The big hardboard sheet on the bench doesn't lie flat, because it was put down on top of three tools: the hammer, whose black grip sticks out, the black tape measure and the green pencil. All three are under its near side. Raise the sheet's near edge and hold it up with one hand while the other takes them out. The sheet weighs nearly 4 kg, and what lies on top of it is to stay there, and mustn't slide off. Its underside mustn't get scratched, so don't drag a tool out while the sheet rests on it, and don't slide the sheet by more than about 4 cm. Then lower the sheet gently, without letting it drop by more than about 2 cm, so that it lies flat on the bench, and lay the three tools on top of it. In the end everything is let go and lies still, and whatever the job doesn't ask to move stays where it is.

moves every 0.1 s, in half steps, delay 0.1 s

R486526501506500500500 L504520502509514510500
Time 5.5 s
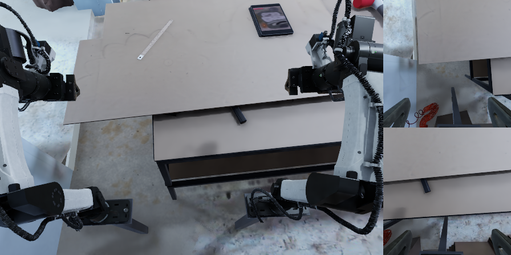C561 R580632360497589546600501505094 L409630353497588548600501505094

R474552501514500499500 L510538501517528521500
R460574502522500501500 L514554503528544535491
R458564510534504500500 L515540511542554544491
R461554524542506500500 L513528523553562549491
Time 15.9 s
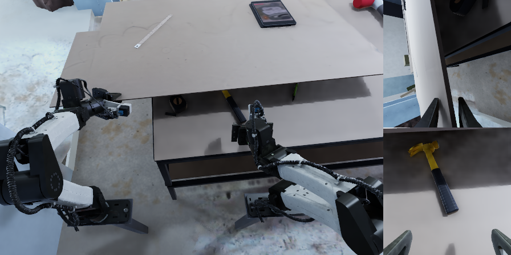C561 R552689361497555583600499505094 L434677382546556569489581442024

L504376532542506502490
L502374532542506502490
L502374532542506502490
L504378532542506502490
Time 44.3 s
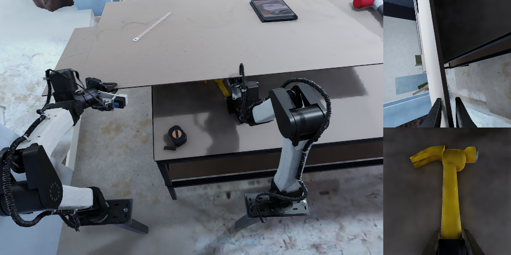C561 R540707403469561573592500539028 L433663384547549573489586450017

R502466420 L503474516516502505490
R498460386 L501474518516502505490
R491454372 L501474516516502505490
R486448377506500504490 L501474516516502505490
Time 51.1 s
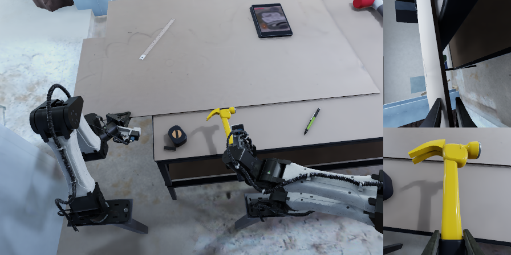C561 R536689340483560578597499522028 L435709383549534581487594469017

L498518466505496512490
L498518466503496510490
L496516468500496508490
L495514474498496506490
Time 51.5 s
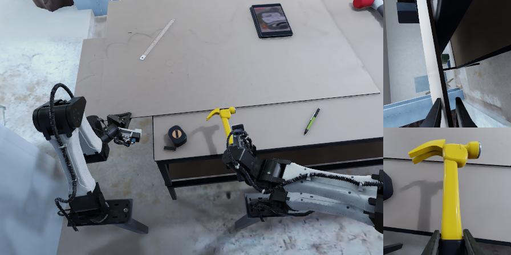C561 R536689340483560578597499522028 L435709382548532582484595473017

L493512478496496504490
L491514482496496504490
L489514483496496504490
L489514483496496504490
L489514483496496504490
L489512485496496504490
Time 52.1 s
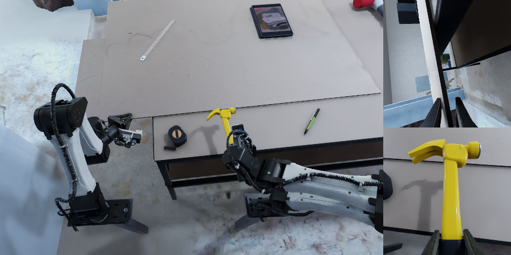C561 R536689340483560578597499522028 L436709381548532582484595473017

L489512487496496502490
L489512487496496502490
L489512487496496502490
L489512487496496502490
L489512487496496502490
L489512487496496502490
L489512487496496502490
L489512487496496502490
L489512487496496502490
R496496538 L489512487496496502507
R492490577498500498490 L489512487496496502500
R480490625496498500490 L489512487496496502514
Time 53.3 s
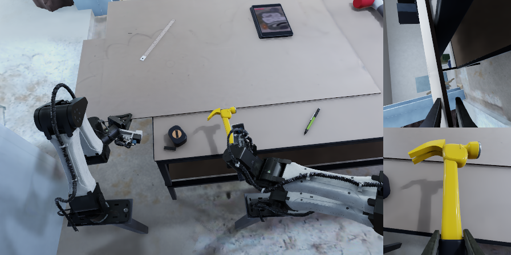C561 R538690342486561578598497520028 L436709381548532582482595474018

R452480657498490506490 L487512487492492496500
R425474680505482516490 L486516491485488487500
R414468693513478521490 L478528497475482481494
R414472699517476523490 L478528497473482479500
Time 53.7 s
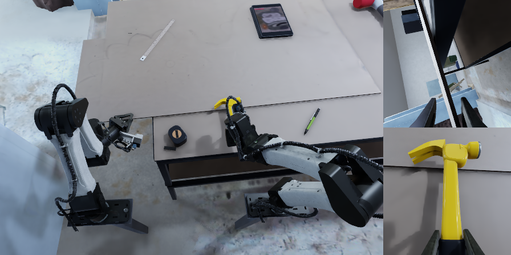C561 R541696362498572570599491513028 L438708379550529582471594484029

R422480700515478521490 L482528499473482479504
R428490698515480519490 L484526499475484479510
R434496696515482517490 L486526499475484479508
R436502692515484515490 L488530495475488481508
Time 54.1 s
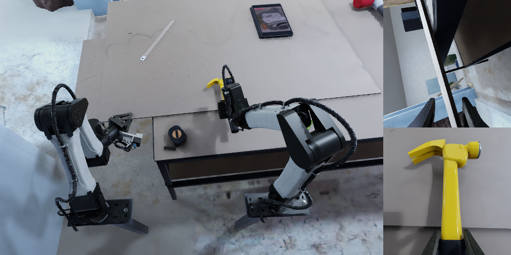C561 R536699392494572569599494516028 L437707380548528583474595483034

R440506689515484515490 L494530494477490485506
R445506679513486513490 L498530492479494487509
R450508665511486511490 L502528492482498491506
R460512610507488510490 L504528492484500493508
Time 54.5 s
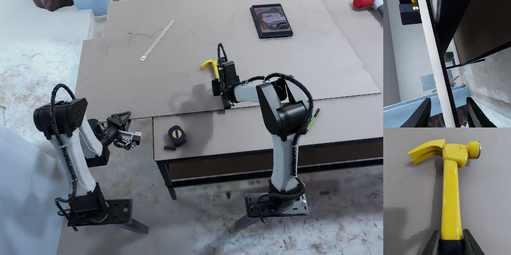C561 R531702422491569572598495517028 L435708380546529584480595478044

R465518560503488510490 L504522492488500497505
R469520520498488508490 L504516494492502498500
R468518510498488508490 L502508496
R469508512503488510490
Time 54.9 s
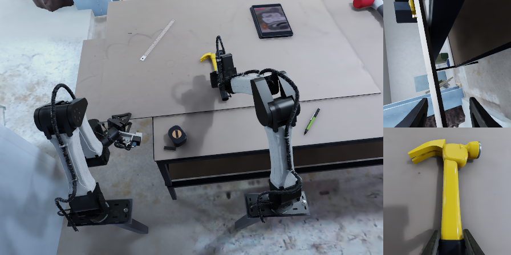C561 R530705431491568573598495517028 L435711379546534582482594471050

R469508512503488510490
R469508512503488510540 L502496500
R469508512503488510540 L502496500
R468510510503488510540 L502496500
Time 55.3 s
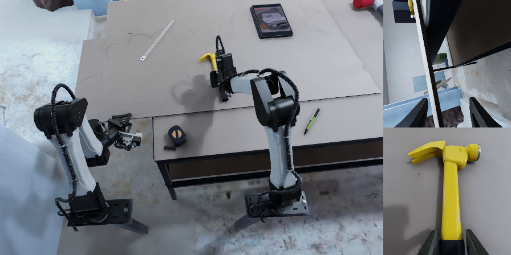C561 R530703432490567574598495517050 L435712379546534582483594470050

R474528495494488508509 L502496500
R479542487490490505500 L502496500
R485544485488492503500 L502496500
R491538486490494501500 L502496500
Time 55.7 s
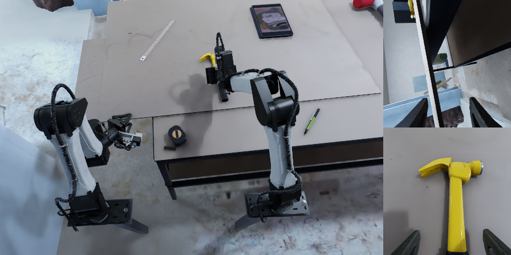C561 R527702434486564576598498520074 L435711379547534582482594471050

R495522490494496500500 L502496500
R498508494
R500504494
R502504496
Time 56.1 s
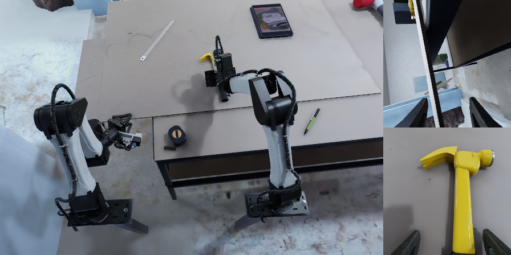C561 R526705433484566573598499522074 L436711379547534581482594471050

R504504496
R504504496
R504504496
R504504496
R504504496
R502504496
R502504496
R502504496
R502504496
R500502496
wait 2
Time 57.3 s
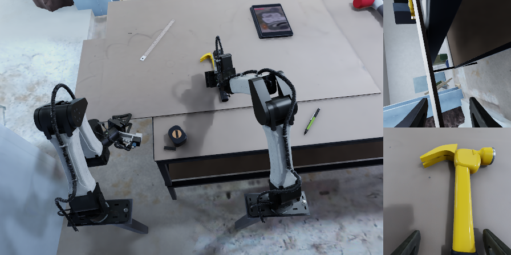C561 R526706433484566573598499522074 L436711379547534581482594471050

hold
R504474492 L487492479
R505448482 L474486457
R498420462 L463480438
R489390448502496502500 L463472434
R464386418506492502505 L467464440508504502500
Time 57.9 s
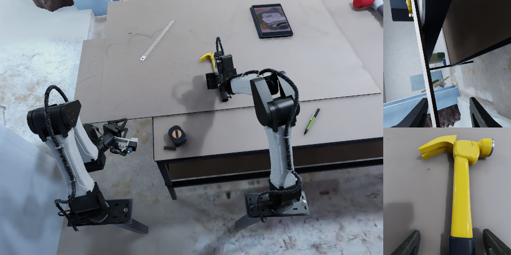C561 R528704429485569571597499522074 L431712371545536581484593468050

R438402391508486504505 L471466441510506503500
R423434366506482502506 L486474461508506504500
R421452364506482502500 L501486478504508502500
R429456373508486504505 L510492491502508500500
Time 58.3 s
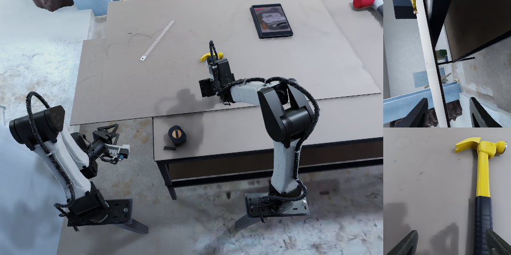C561 R518695409477570568594498533081 L425707364544534583483594471050

R432450383512488507500 L508496494
R430444389517490511505 L506498496
R428444390517490513500 L506498496
R426448390517492513505 L504500496
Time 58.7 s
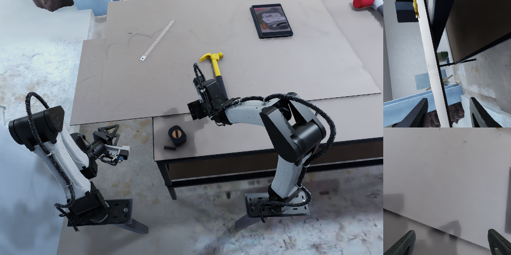C561 R507696385470573562589497546087 L426707363546533583482594473050

R426450390515492513500 L504504496
R428456394515496513500 L502508496
R432462395515498515500 L502506496
R448478419513504513500 L500504496
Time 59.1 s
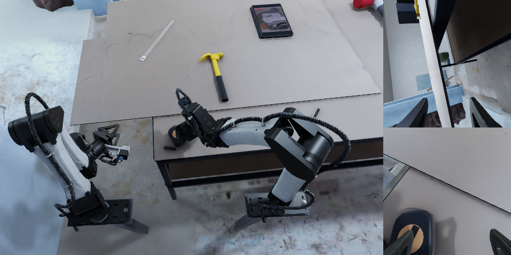C561 R494695362462572559582497557090 L426706363546533582482594473050

R461490440511510515500 L500502498
R479482481511516515500
R490478505511516515500
R495476518511516511500
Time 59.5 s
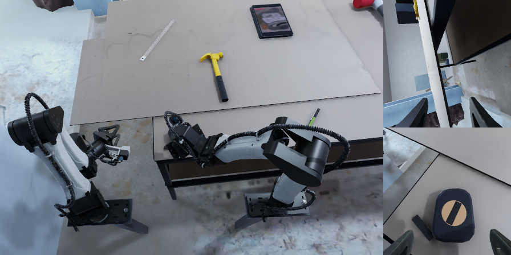C561 R488697349459570559580497560090 L426707363547533582482594472050

R497480518509512510500
R497482516507510510500
R495482514507510510500
R497484512506508508500
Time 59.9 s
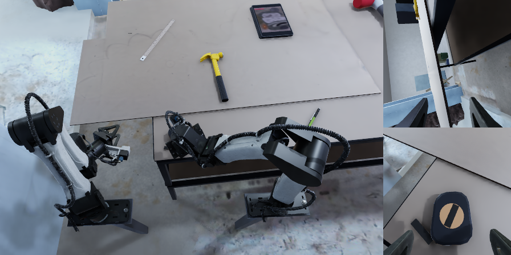C561 R488695350460568561582498557090 L426707363547533582482594472050

R498490508504506504500
R498494504
R498496500
hold
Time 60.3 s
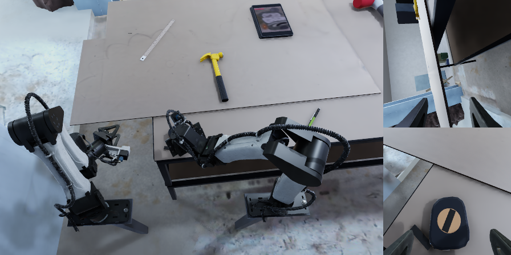C561 R488694352460566564584498554090 L426707363547533582482594472050

R496498498
R496498498
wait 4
R492518508500492500500
R485538515500486500500
R483546517500486500500
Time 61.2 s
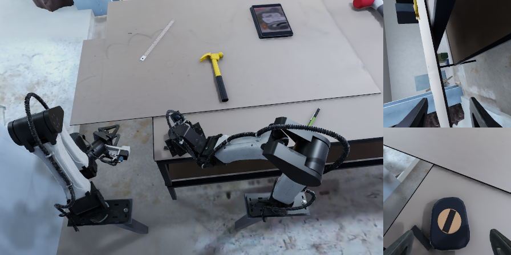C561 R487695352460565564584498554090 L426707363547533582482594472050

R485546517498488500500
R489532513500492502500
R489526511500494504500
R492520508500494504492
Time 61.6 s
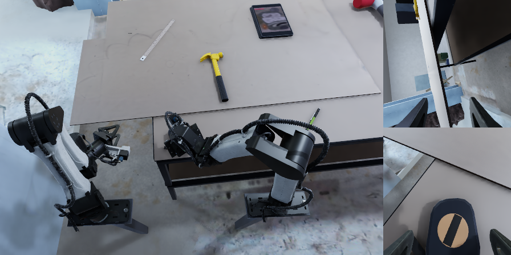C561 R485701354458566562582498557090 L426707363547533582482594472050

R494518506500496502492
R498512506500496502495
R500510504
R502510502
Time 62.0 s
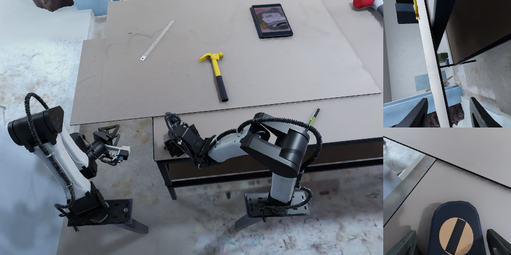C561 R484703355457565563582499558083 L426707363547533582482594472050

R504512502
R504512502
R506512500
R506510498
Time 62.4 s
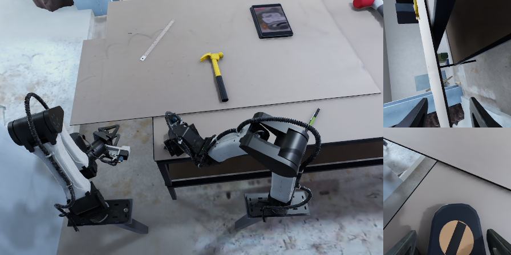C561 R484703355456564563581499558083 L426707363547533582482594472050

R506508496
R504506496
R502504498
hold
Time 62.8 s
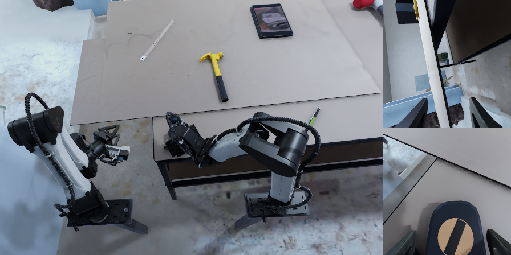C561 R484704355456565562581499559083 L426707363547533582482594472050

hold
hold
R500500500500500500460
R500500500500500500460
R500500500500500500460
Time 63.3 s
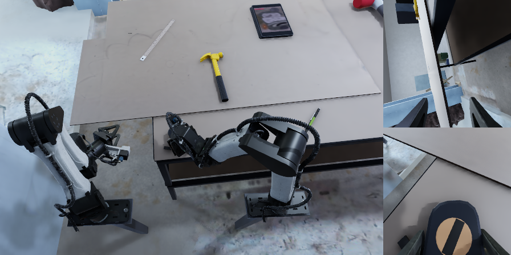C561 R485704355456565562581499559063 L426707363547533582482594472050

R500500498498500500460
R500500498498500500460
R500500498498500500460
R498476502
